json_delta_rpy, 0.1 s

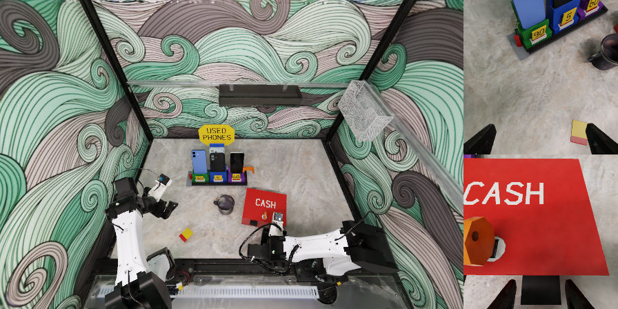R 150 -123 65, 75 -14 -64, -18 -98 0, 49. L 227 321 177, 55 -32 -77, -50 -87 0, 93. Camera -120 60 894, 64 0 -77, 0 -100 1

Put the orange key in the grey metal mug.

{"right": {"position": {"x": -5.5, "y": -5.2, "z": 5.1}, "rotation": {"roll": -1.0, "pitch": 0.1, "yaw": -0.5}, "grip": 0.54}, "left": {"position": {"x": -3.3, "y": -6.9, "z": -2.5}, "rotation": {"roll": -0.4, "pitch": 3.5, "yaw": 2.8}}}
